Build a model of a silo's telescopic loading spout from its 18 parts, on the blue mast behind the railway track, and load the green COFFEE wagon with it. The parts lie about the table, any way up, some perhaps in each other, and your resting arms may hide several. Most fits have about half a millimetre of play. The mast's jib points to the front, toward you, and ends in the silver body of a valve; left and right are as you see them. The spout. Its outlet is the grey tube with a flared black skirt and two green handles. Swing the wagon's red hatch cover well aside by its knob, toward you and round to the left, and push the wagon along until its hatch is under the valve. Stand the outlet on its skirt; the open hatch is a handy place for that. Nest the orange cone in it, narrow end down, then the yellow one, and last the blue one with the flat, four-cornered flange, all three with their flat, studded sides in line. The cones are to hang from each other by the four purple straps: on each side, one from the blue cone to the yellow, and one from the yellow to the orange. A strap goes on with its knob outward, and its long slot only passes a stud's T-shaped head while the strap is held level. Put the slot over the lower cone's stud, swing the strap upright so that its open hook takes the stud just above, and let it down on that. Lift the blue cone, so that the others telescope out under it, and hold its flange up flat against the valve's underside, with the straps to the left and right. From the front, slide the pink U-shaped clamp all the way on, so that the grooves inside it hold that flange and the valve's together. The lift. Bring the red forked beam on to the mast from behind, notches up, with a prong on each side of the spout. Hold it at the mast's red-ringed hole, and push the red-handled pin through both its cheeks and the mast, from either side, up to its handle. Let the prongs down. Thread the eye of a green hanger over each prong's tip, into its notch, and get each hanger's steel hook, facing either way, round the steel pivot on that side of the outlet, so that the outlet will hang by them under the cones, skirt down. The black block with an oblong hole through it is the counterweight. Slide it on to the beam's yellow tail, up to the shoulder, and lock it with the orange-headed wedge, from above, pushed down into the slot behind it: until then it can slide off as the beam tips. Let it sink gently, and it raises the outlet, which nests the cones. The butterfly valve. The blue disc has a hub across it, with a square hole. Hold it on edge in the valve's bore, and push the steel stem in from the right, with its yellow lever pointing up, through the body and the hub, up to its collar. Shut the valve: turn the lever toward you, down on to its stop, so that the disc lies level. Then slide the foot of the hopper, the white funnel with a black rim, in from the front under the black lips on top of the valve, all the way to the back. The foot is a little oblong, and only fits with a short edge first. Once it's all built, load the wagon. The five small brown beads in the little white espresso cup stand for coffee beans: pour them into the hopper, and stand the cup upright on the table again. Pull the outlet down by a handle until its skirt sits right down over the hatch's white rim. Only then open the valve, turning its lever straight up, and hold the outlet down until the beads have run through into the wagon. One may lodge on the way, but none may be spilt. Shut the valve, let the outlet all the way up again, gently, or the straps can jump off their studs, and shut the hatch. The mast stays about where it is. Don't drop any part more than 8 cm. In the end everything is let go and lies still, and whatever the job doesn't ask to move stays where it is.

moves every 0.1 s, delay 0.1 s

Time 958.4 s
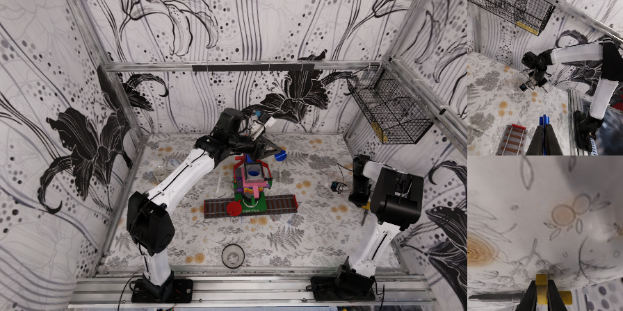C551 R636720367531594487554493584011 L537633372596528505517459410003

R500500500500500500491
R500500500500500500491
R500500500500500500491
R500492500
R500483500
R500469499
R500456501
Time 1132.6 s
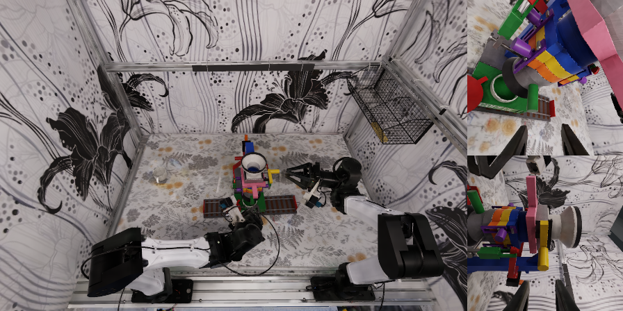C551 R545656367402501519499400499028 L516680344535535587568427502035

L489513499500497505500
L490513500500498504500
L491512500499498504500
L491512500499498504500
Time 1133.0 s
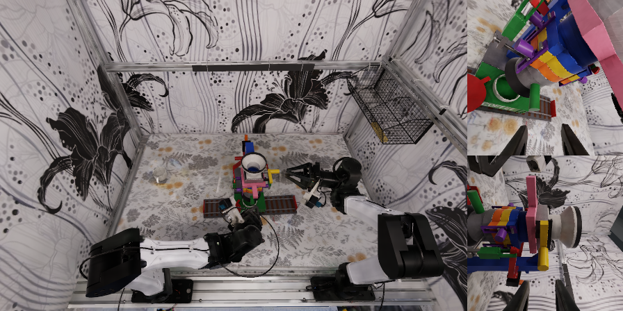C551 R545656367402501519499400499028 L515680344534535587568427502035

L494509501500499503500
L495506501
L497504501
hold
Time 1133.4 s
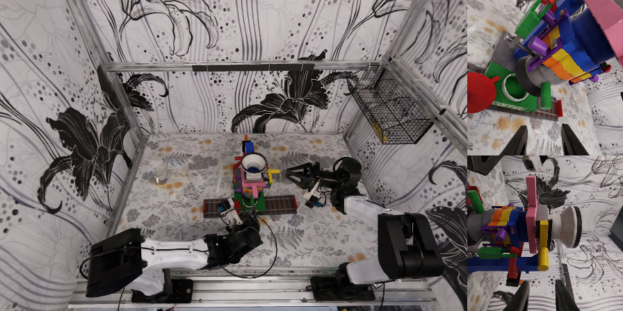C551 R545656367402501519499400499028 L513683344532536587571429503035

L502499500
L502499500
hold
hold
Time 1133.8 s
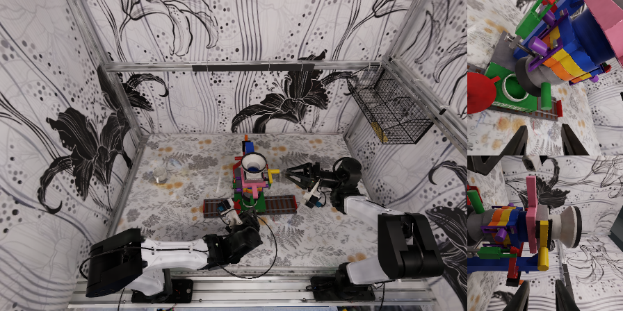C551 R545656367402501519499400499028 L513683344532536587570429503035

hold
hold
hold
L496503502501503508500
L491505503503506515500
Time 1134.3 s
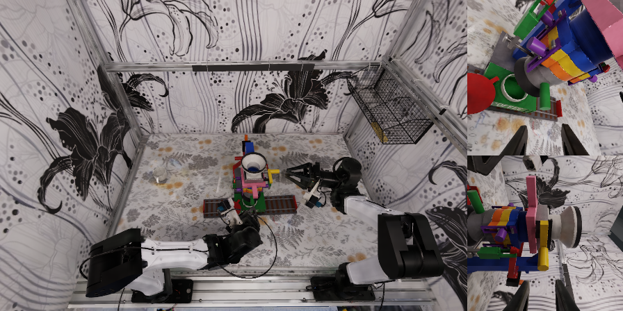C551 R545656367402501519499400499028 L513683344533536588571429502035

L488507504504510521494
L485508504504512523494
L487505503505514523494
L489505502505515523500
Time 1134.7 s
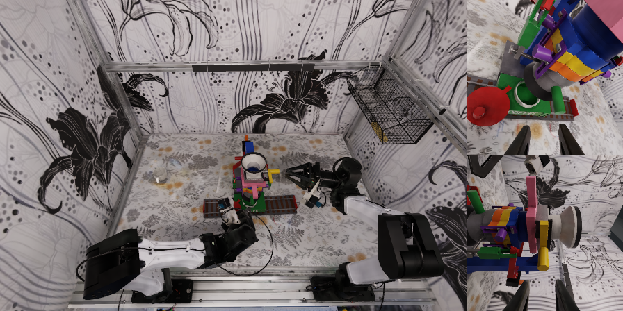C551 R545656367402501519499400499028 L509685345531538587583445495029

L490506501505516524495
L491505501506517523500
L492504500506517523495
L492504500507517522500
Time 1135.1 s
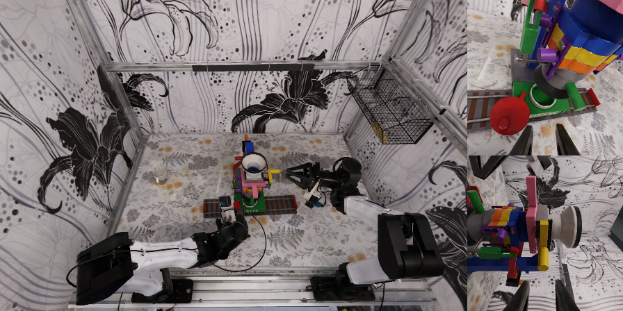C551 R545656367402501519499400499028 L503687347532541586593467481024

L493503500508518522495
L492504500508518521500
L493503500509518521495
L494502500510518520500
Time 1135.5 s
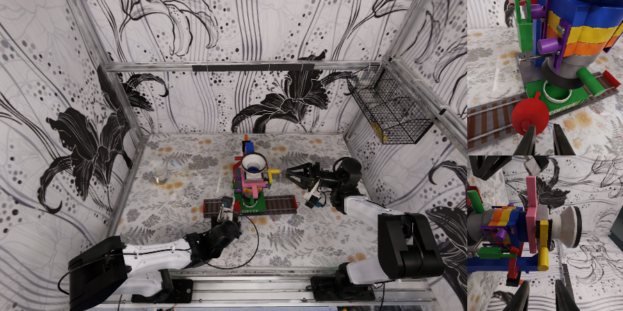C551 R545656367402501519499400499028 L499690347533543584594492467018

L495502500511518519495
L494502501511518519500
L495501501512517518495
L495500502512517518500
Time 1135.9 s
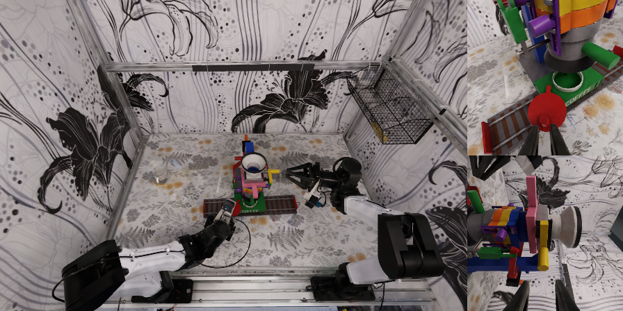C551 R545656367402501519499400499028 L494693348535544583587518455012

L495500502513517518500
L494500502513517518500
L496500502513517517500
L498498502513516514500
